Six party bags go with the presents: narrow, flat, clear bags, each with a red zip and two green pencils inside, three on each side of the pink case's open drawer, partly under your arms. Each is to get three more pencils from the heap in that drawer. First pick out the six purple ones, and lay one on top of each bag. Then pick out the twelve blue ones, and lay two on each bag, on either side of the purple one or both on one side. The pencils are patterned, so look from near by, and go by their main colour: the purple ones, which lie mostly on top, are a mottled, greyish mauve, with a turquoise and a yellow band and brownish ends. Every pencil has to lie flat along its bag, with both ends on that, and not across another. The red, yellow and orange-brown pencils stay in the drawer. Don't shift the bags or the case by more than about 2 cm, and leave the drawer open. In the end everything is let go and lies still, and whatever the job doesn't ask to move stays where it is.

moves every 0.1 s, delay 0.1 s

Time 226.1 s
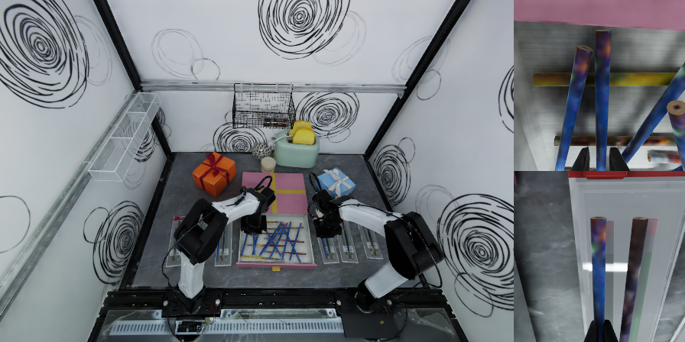C550 R570719340501600500600499505006 L497717342500600494600500502015

R500500500500500500506 L500499500500500500485
L500500500500500500495
L500500500500500500495
L500500500500500500495
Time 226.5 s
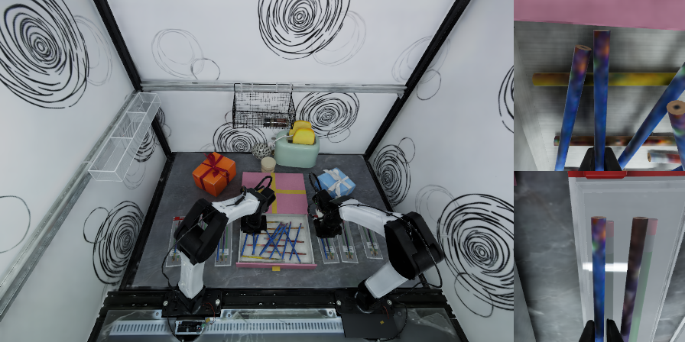C550 R570719340501600500600499505011 L497717342500600494600500502006

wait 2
R500493500 L500496498
R500486500 L500492497
R498470501 L500486497
R496453503 L499480497
R483436505502502501500 L499465498
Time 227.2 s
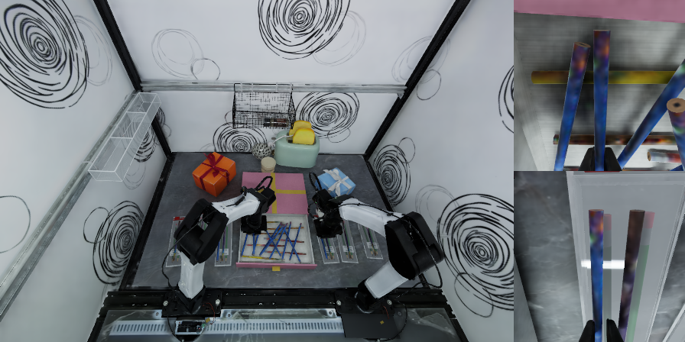C550 R570717340502600498600498505011 L497717342499600493600501502006

R473429502501504501500 L500451501
R459441497499506500500 L496437504504501498495
R451457493497508499500 L489430503506503499495
R458479490495509497500 L480443502505505500495
